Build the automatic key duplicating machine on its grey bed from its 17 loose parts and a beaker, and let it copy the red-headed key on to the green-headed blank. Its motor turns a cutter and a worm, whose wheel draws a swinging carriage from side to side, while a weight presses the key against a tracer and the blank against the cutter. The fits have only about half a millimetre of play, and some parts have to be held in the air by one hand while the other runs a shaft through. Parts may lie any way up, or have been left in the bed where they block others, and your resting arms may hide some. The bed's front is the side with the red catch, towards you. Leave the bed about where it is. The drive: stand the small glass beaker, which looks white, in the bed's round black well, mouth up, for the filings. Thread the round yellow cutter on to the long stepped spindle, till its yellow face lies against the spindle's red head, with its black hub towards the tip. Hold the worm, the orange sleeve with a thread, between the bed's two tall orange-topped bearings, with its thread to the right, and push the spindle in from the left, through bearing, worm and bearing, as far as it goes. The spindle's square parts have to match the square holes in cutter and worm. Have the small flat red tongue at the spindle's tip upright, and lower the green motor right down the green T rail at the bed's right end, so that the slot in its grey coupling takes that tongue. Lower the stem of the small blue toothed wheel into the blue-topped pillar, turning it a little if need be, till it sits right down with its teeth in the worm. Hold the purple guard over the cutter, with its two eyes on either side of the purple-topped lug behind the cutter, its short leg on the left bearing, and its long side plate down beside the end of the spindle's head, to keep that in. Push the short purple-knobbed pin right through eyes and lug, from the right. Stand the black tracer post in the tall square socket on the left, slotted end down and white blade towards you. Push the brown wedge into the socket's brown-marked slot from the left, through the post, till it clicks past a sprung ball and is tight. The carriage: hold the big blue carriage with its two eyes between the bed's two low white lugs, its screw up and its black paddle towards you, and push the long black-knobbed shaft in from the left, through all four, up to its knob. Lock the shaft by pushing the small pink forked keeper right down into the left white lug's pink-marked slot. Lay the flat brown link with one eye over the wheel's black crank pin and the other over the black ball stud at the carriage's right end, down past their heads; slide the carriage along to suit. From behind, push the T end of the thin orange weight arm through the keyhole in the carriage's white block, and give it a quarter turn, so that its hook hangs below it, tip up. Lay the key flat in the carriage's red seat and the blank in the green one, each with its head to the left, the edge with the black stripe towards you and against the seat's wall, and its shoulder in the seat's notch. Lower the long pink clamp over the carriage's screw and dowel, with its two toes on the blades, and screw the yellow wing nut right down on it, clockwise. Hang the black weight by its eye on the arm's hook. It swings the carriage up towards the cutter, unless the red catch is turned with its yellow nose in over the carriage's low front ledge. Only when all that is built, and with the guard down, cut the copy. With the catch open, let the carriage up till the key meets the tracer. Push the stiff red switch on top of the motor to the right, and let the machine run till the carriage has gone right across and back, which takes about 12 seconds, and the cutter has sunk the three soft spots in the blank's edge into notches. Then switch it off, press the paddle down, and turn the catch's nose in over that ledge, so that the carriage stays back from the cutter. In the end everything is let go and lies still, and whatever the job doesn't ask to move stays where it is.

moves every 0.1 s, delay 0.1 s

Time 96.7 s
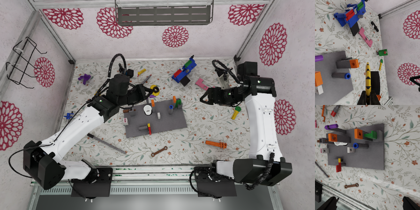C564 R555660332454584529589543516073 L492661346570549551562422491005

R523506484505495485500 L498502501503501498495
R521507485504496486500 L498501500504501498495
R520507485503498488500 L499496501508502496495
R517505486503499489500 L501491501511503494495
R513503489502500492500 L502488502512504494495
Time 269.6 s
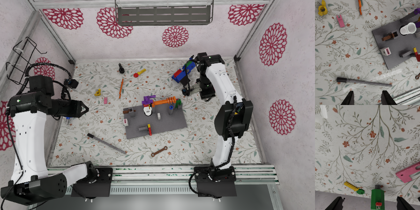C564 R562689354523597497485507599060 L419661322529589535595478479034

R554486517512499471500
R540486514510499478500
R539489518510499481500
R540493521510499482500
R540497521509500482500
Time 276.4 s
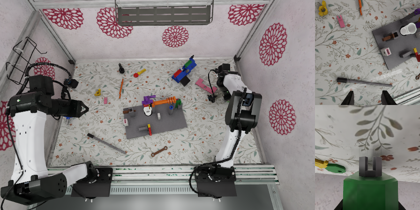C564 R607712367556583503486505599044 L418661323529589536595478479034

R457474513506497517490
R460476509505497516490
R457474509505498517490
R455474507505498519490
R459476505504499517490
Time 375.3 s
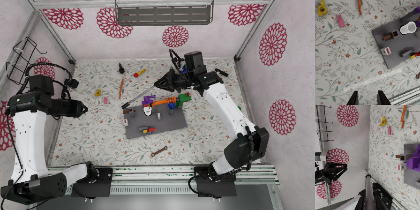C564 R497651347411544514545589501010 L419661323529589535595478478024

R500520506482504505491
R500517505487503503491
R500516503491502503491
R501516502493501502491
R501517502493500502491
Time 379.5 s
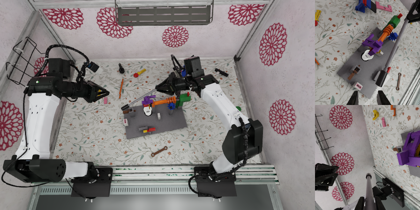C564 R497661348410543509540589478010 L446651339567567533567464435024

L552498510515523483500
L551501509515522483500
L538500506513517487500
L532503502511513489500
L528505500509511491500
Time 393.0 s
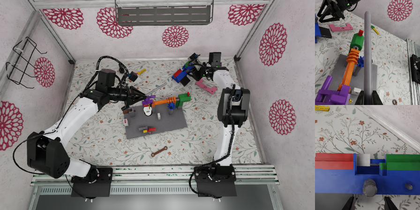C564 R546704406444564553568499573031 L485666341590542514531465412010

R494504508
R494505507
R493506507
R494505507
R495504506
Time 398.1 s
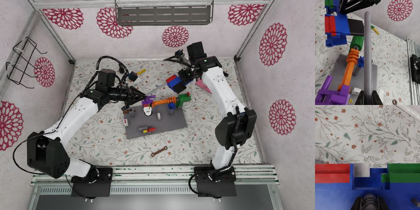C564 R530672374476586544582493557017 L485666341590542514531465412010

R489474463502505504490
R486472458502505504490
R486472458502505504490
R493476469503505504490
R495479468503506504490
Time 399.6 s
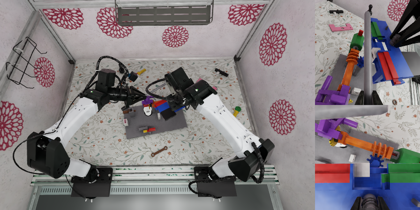C564 R516667334480591536587500548017 L485666341590542514531465412010

R499491459502511506490
R500493459502512507490
R500494460502513508490
R501496461502514508490
R498498461503514510490
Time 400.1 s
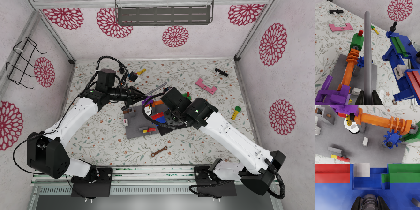C564 R513667316479591536591504542017 L485666341590542514530465412010

R495500463504513512490
R494501467504513512490
R483502479507513514490
R471504490511513515490
R475502501510511514490
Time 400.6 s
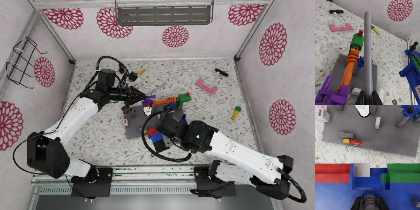C564 R510671298477590537593509536017 L485666341590542514530465412010

R474501518512511510490
R472501533514512505490
R471504537515511501490
R471500542516511500490
R471490546518510502490
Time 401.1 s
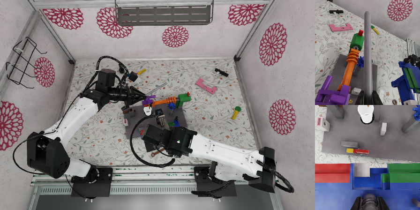C564 R501679302482587546596504529017 L485666341590542514530465412010

R474483544518510504490
R473486541516508505490
R473490539513507506490
R475497535511506506490
R478502531509505505490
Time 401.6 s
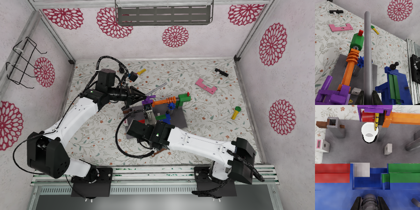C564 R489683312488583555597498524017 L485666341590542514530465412010

R483502526508504504490
R486499524508503504490
R490491520508503505490 L495497501499501501491
R494485518508503506490 L489494501497501501491
R496483515508503505490 L485486506
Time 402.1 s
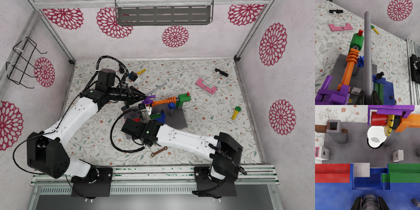C564 R484690316490582556597497522017 L484665341590542514530465412010

R498483515508503505490 L481484511498501500491
R498483514507503504490 L484489512499501501491
R498483514507503504490 L487497510499501502491
R499484513507502504490 L491509506501502505491
R499488509505501503490 L492515505503502508491
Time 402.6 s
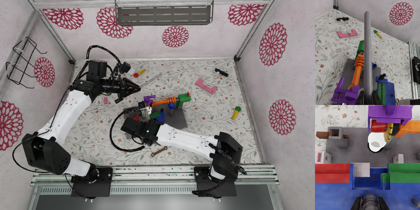C564 R483688318489580558598498521017 L479656346589542517532469410010

R500492504503500502490 L488521501506505512491
R501494500 L482527499508506516491
R501495499 L470531498508506517491
R501496499 L460534497507505517491
R501496498 L458532497505504515491
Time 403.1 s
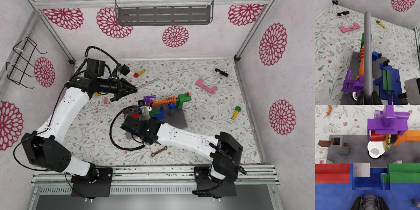C564 R483686320488578561598499520017 L473659345585550517529483406010

R501498498 L457531494503503513491
L457530490502504512491
R501502499 L457531488501503512491
R501503499 L457532483499503512491
R501503499 L458533478498503512491
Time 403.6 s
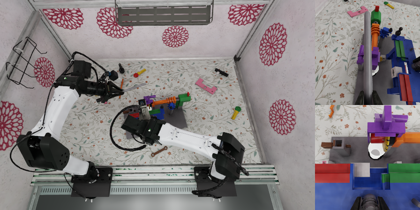C564 R483685320487578562598500520017 L456665345578559520529495404010

R501503499 L458531475497503511491
R501503499 L459529471496503511491
R501503499 L460528468495503510491
R501503499 L462528465493504510491
R501503499 L464529462491504509491
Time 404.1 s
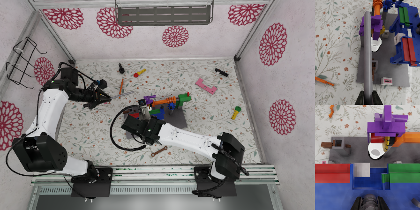C564 R483685320487578562598500520017 L440673340571567521529499404010

R501502499 L466530460490504509491
L468530458488504508491
L470531456486504507491
L472532455484505505491
L475532455483505504491
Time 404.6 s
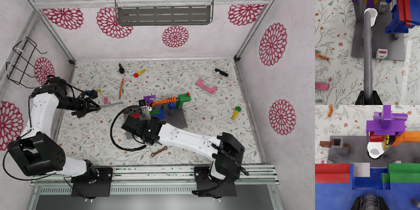C564 R483686320488578562598499520017 L426681331564575517528498404010

L478537458480505500491
L481543460476504497491
L486542465475504495491
L492544471475504492491
L497544477476504490491
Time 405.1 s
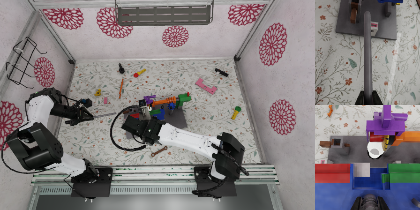C564 R483686320488578562598499520017 L416693323564577505527484405010

L500540479477503489491
L503538481479503490491
L506531483482503491491
L507526485484503492491
L508522485485502492491
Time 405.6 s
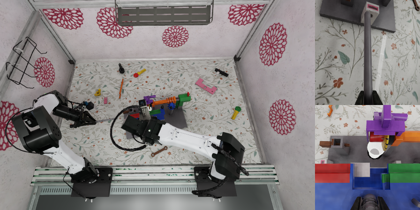C564 R483686320488578562598499520017 L414708323570571491522466409010

L508517486486502493491
L509513486487502493491
L510510485488501493491
L512509484488501493491
L513508483487501493491
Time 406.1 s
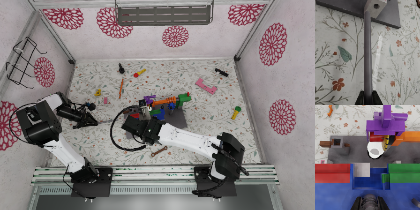C564 R483686320488578562598499520017 L414714324572568488521462410010

L515508482487501493491
L515507482486501493491
L514504482487500493491
L513502481487500493491
L512500481487500493491
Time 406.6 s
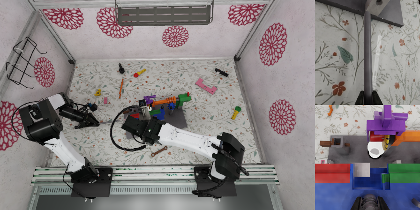C564 R483686320488578561598500520017 L415717324572568486519460410010

L512499481487500493491
L512499481487500493491
L512498481487499493491
L511497482488499494491
L509495485490499495491
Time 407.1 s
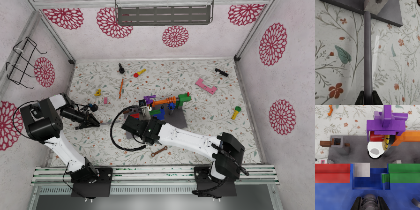C564 R483686320488578561598500520017 L416718323573566483519457412010

L507494489493499496491
L504496493496500497491
L502497496
L501499498
hold
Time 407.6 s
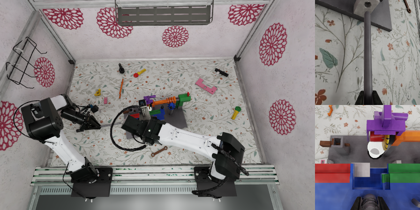C564 R483686320488578561598500520017 L418717319576561479517450415010

hold
hold
R496506503501500501490
R493512506502500503490
R493518507502500503490
R493519508
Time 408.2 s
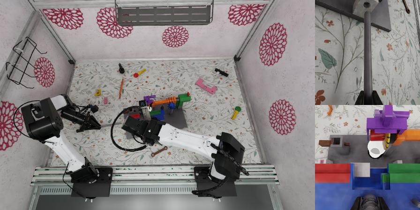C564 R483688320487578562598500520017 L418717319576561479517449415010

R493515508
R494514509501501501490
R495516508
R496516506
R497518506
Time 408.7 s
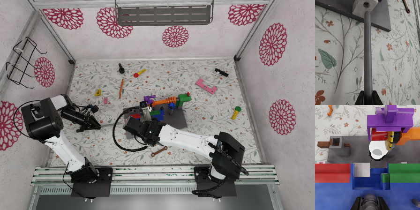C564 R483691321485576563598503520017 L418717319576561479517450415010

R497519506
R500519506499500497490
R502519506499500496490
R502517505499500496490
R500515505
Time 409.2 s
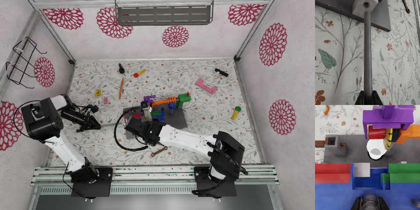C564 R484693322486577563598502519017 L418717319576561479517450415010

R498514504
R497513504
R498513504
R498513504
R498511503
R499506502
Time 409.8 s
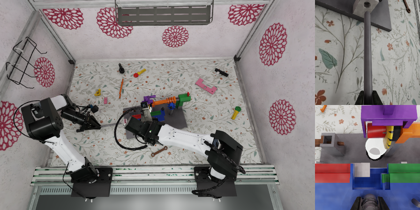C564 R484696323488577562598500519017 L418717319576561479517450415010

hold
hold
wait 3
L503500501
L506500501500499499491
L508501502
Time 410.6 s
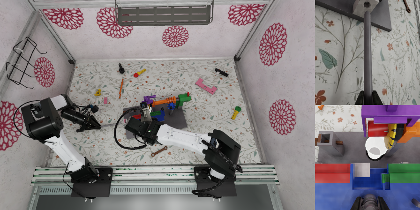C564 R484697323488577562598499520017 L418717319576561479516450415010

L506500503
L503499504
L502498504
L501498503
L501498503
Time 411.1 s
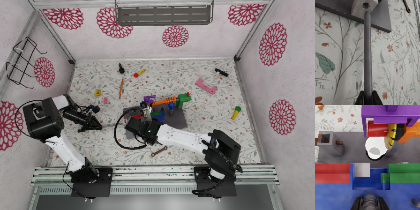C564 R484697323488577562598499520017 L420718319576561478516450415010

L501498503
L501498502
L501498502
hold
hold
hold
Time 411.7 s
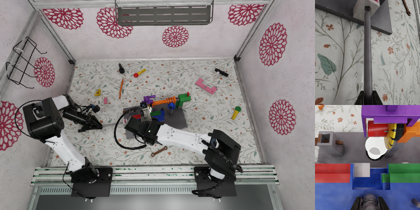C564 R484697323488577562598499520017 L420717320577560479517449415010

hold
L501500501
L502500502
L503500501
L503500501
L503500501
L503499500
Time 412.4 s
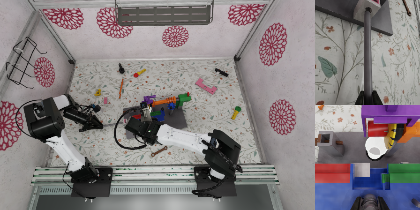C564 R484697323488577562598499520017 L421718320577560479517450415010

L504499500
L504499501
L505498501
L505498501
L505498501
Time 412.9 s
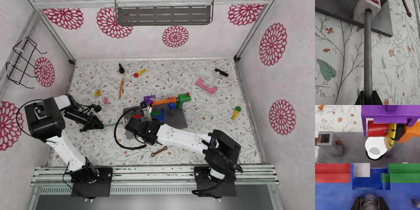C564 R484697323488578562598499520017 L422718320577560479517449415010

L505498501
L505499501
L505499501
L505499501
L505499501
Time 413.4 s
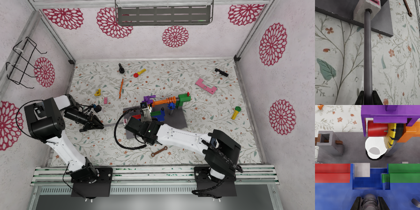C564 R484697323488578562598499520017 L422717320576561480517450415010

L505499501
L505499501
L505499501
L505499501
L505499501
L505499501
L505499501
L504499501
L503499502
L505499502
L507499502
L507499502
L507499502
L507499502
L507499501
L507499502
L507499502
L507500501
L507500502
L507500502
L507500502
L507499501
L507499501
L507499502
L507499502
L507499501
L504499500
L501499500
L501499499
L498499499
L496499498
L494499498
L491499499
L492499499
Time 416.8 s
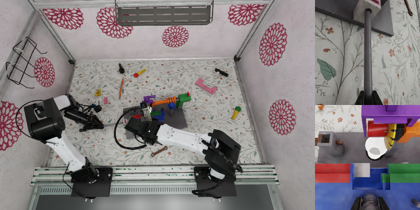C564 R484697323488578562598499520017 L422717320576562480518451415009

L493499498
L494500497
L494500497
L494500497
L494500497
